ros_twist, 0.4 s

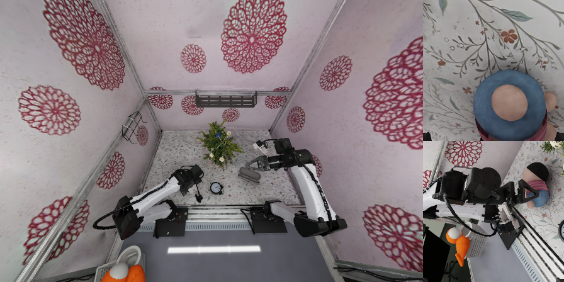R 150 -131 360, 2 94 -35, 43 -32 -84, 88. L 149 186 102, 24 -1 -97, -60 78 -16, 89. Camera -132 61 892, 64 -1 -77, -1 -100 1

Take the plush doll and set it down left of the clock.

right_twist: {linear: {x: 0.000, y: 0.000, z: 0.000}, angular: {x: 0.00, y: 0.00, z: 0.00}}
right_gripper: {position: 0.089}
left_twist: {linear: {x: -0.012, y: 0.000, z: 0.047}, angular: {x: 0.00, y: 0.00, z: 0.00}}
left_gripper: {position: 0.089}
